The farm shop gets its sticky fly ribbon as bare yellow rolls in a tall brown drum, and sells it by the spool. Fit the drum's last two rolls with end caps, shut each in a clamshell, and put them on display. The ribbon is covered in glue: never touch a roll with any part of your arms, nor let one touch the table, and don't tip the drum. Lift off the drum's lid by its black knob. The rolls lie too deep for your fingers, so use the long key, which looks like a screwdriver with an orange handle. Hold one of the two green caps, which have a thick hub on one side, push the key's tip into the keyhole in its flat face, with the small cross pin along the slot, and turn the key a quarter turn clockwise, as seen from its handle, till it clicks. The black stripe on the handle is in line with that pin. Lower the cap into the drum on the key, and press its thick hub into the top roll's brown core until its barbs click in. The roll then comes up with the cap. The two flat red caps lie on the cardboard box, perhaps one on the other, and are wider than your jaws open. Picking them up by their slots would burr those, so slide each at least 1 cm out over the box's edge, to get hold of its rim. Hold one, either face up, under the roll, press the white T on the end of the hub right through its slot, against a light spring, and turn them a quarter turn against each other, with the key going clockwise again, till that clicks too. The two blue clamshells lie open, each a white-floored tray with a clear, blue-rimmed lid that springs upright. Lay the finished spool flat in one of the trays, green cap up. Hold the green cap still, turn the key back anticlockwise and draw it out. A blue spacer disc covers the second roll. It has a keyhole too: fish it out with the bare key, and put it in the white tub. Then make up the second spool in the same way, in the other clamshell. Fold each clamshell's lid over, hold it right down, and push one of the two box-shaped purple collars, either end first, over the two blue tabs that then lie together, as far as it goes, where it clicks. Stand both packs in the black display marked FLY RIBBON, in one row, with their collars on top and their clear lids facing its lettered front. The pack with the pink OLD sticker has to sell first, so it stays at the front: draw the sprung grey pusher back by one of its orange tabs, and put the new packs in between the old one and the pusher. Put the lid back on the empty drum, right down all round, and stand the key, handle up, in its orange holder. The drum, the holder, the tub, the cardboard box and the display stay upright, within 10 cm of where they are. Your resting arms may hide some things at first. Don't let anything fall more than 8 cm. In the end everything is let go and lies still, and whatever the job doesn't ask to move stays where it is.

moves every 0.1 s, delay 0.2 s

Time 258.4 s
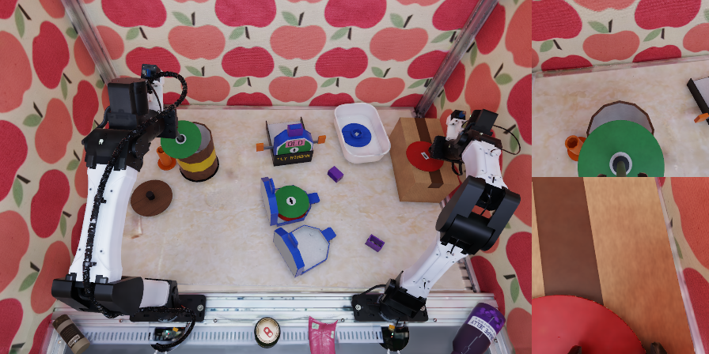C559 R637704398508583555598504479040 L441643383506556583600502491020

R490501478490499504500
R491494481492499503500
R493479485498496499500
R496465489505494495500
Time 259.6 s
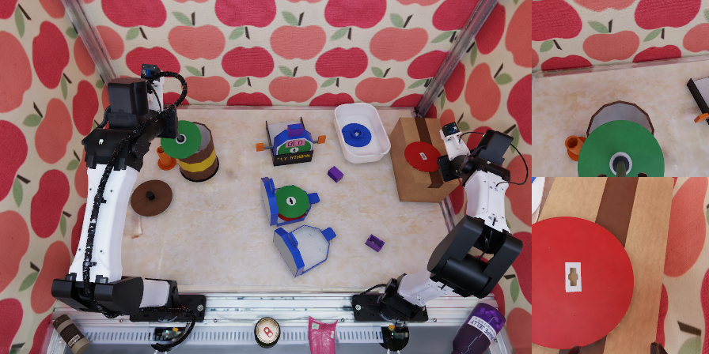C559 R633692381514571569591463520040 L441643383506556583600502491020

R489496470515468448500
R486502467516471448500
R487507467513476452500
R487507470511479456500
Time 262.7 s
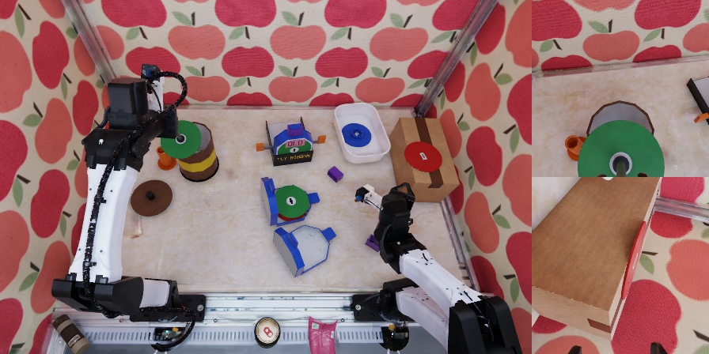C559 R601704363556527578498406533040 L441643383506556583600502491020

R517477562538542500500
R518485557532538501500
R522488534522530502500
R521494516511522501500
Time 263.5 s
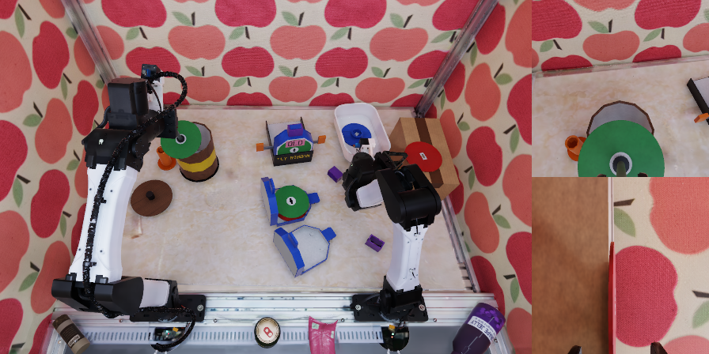C559 R609704391592500539501400499040 L441643383506556583600502491020

R506505502498504500500
R504505503498503500500
R502505502498503500500
R501506502498503500500
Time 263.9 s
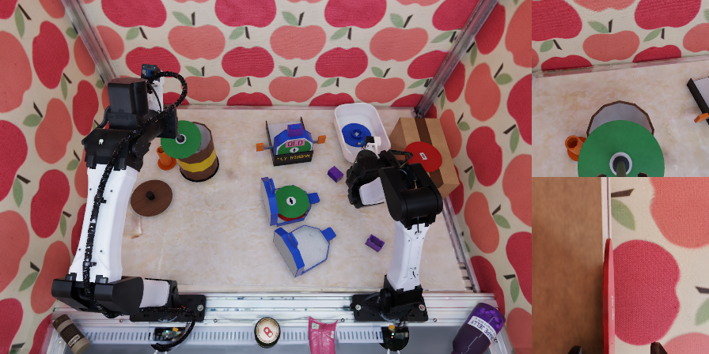C559 R613704391594500535501400498040 L441643383506556583600502491020

R500506502498502500500
R500506502498502500500
R500506502498503500500
R500506501498502500500
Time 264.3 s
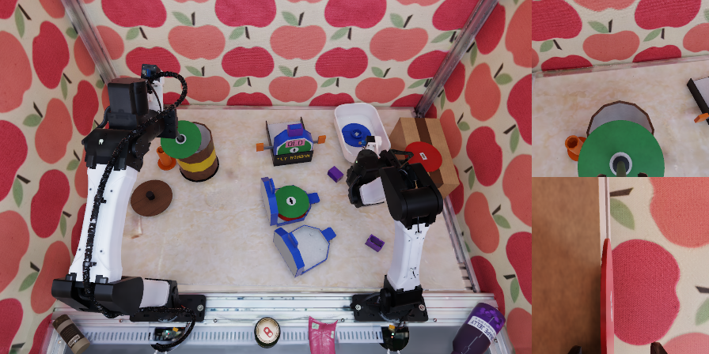C559 R613704391594500535501400497040 L441643383506556583600502491020

R500505500
R501503499
hold
hold
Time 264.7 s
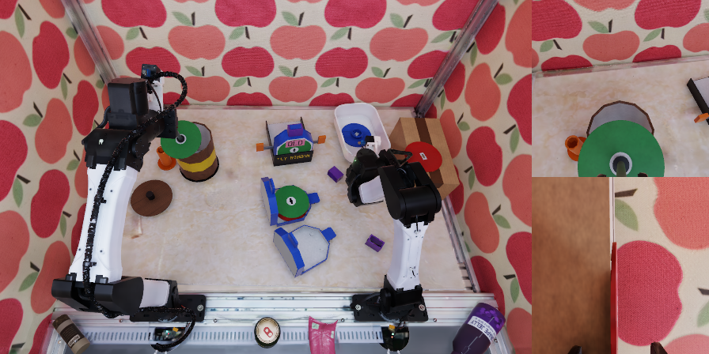C559 R613705392594500534501400499040 L441643383506556583600502491020

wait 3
R500499500
R500498500
R500498500500500500460
R500498500500500500460
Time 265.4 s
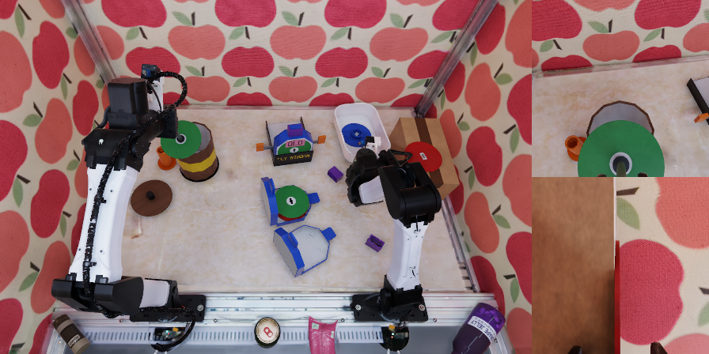C559 R613706392594500533501400499040 L441643383506556583600502491020

R500498500500500500481
hold
hold
hold
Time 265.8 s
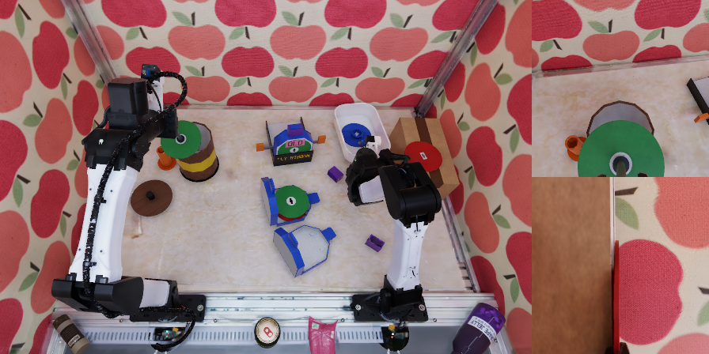C559 R613705392594500533501400499002 L441643383506556583600502491020

hold
R500497499 L502499500500497497490
R500495499499500500499 L503499499500495493490
R500487499 L508495497500492486490
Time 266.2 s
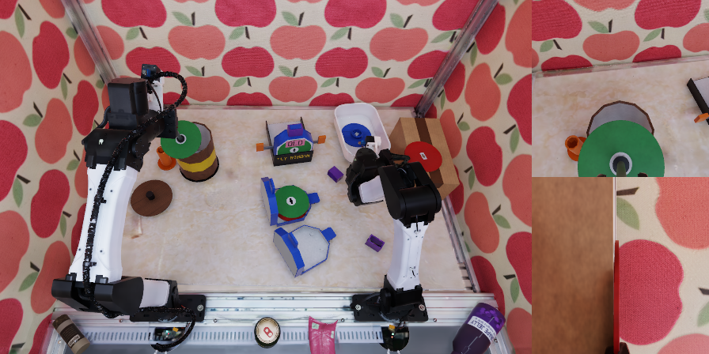C559 R613705392594500533501400500002 L441643383506556583600502491020

R499479500500499500499 L512492495500489480490
R490470500508495503499 L520487493500486474490
R481462501517491506499 L523482491500484469490
R463460499527483511499 L524477489500483466490
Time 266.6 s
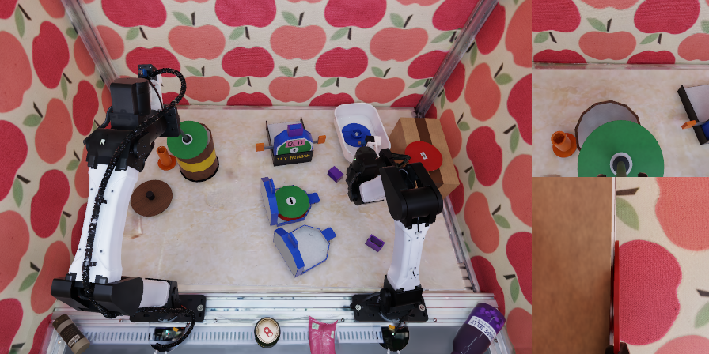C559 R613704392594501533500400501002 L443643383508556582599490498020

R447464498534477515499 L522475489500482464490
R437468498536472519499 L522477490499482464490
R436470498537471522499 L522479490498483465490
R438469497536472525499 L520481491498485469490
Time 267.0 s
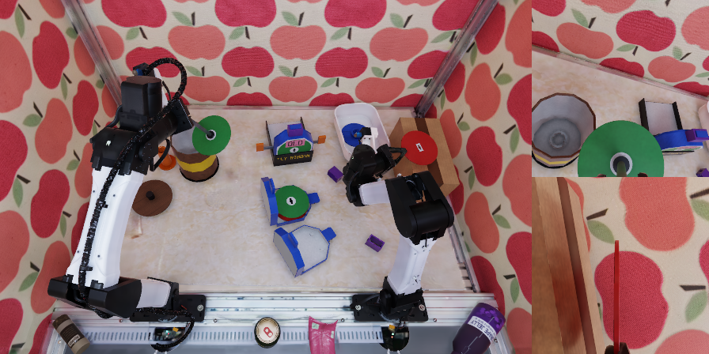C559 R603693391589500546512403478002 L452638381513553584591460511020

R438468496535472527499 L518483493498488473490
R437469496532471529499 L513488496498491480490
R437469495530470531499 L509492498498493486490
R437470495528470534499 L505495500498496492490
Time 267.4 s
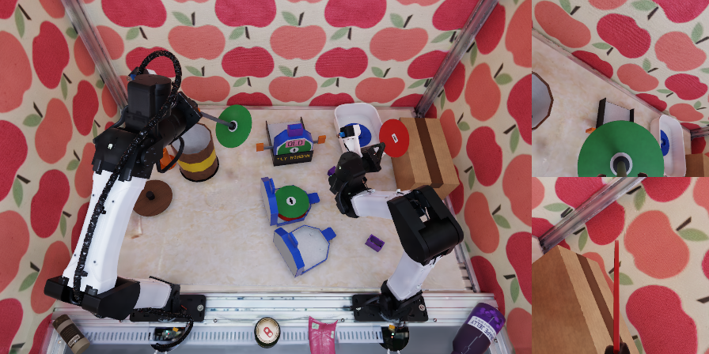C559 R584684390572499569542421455002 L459632378518549585574436521020

R436470494526470536499 L503497502499497496490
R434472495524469538499 L503498502
R433472496524468539499 L503499503
R431473498522468541499 L503499503
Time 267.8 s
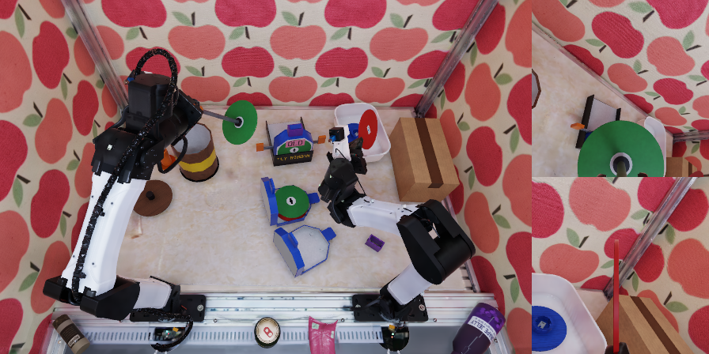C559 R565676389551498586575453454002 L460630377519548585567430524020

R429472498521468542499 L502499503
R427472497519467544499 L502500502
R426475496516466545499
R425480498512465545499
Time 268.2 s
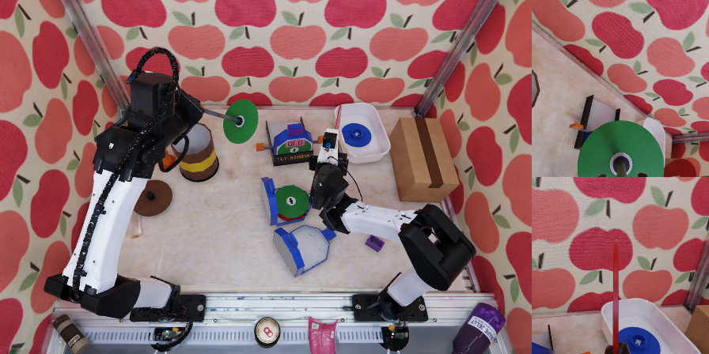C559 R545673388525495597596491475002 L461630378519549585567430525020

R424480498510465546499
R424481499507465546499
R424481498505464545499
R431482498503467540499
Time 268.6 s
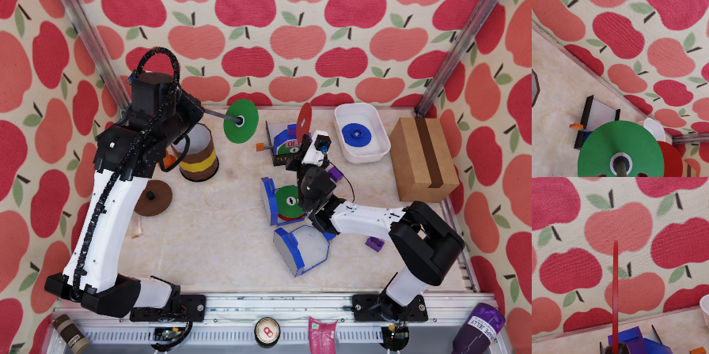C559 R525672388498493600595530504002 L461630378518549585567430526020

R438482497502470536499
R453480496502478527499
R466480496503484520499
R479478494504490514499
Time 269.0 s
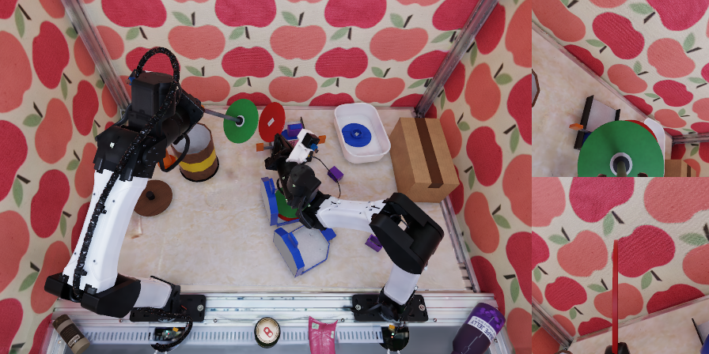C559 R507673390474491596576560526002 L461630378518549585567430526019

R485479494505493510498
R489480494506495507499
R490481494506496506499
R490480494506496505498
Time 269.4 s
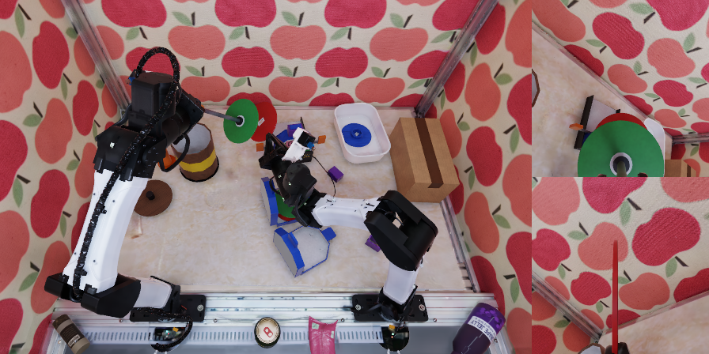C559 R502673390468490594567568530002 L461630378518549585567430526019

R491480494506496505499
R492482495506497505499
R496487497504498503499
R499493499
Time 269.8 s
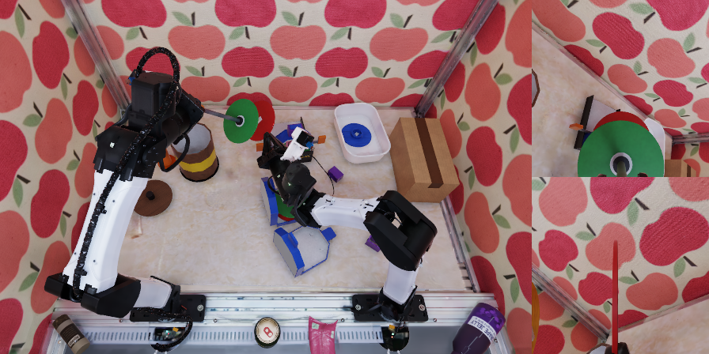C559 R500671389466487593564569533002 L461630378518549585567430526019

hold
hold
hold
hold
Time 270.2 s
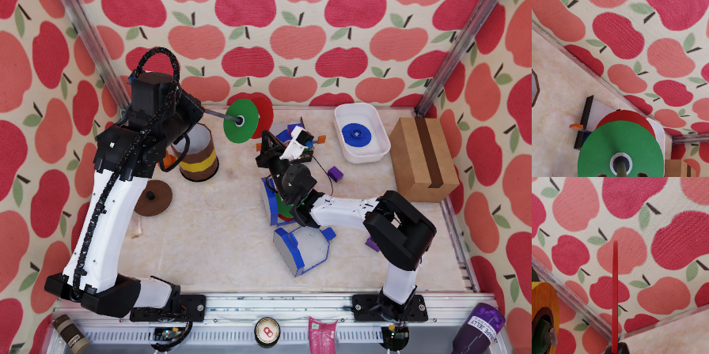C559 R499668389465483592562570536002 L461630378518549585567430526019

R501500499500501501499 L500500501
R502500498499501504499 L500500501499499499490
R502501495498500507499 L501502502499498498490
R502502492496500510499 L502503503499497497490
R502505489495499512499 L503505503499496497490
